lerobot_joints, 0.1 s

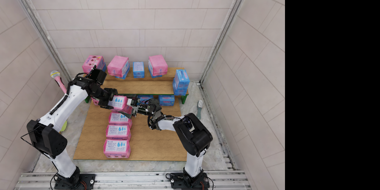R joints 33 106 53 62 -42 -15, 344 51 236, 25 96 10, -89 27 -36, 92. L joints -20 103 104 -69 22 -94, 364 98 230, 20 -47 -86, -89 28 -36, 70. Camera -105 -59 860, 64 0 -77, -1 -100 -1
{"right_j1.pos": 32.9, "right_j2.pos": 106.0, "right_j3.pos": 52.6, "right_j4.pos": 61.6, "right_j5.pos": -42.4, "right_j6.pos": -15.3, "right_grip.pos": 99, "left_j1.pos": -20.5, "left_j2.pos": 102.7, "left_j3.pos": 104.4, "left_j4.pos": -68.7, "left_j5.pos": 21.6, "left_j6.pos": -94.2, "left_grip.pos": 75}

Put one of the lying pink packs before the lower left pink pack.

{"right_j1.pos": 32.3, "right_j2.pos": 105.2, "right_j3.pos": 51.1, "right_j4.pos": 62.3, "right_j5.pos": -42.4, "right_j6.pos": -15.1, "right_grip.pos": 100, "left_j1.pos": -20.5, "left_j2.pos": 102.7, "left_j3.pos": 104.4, "left_j4.pos": -68.7, "left_j5.pos": 21.6, "left_j6.pos": -94.2, "left_grip.pos": 31}
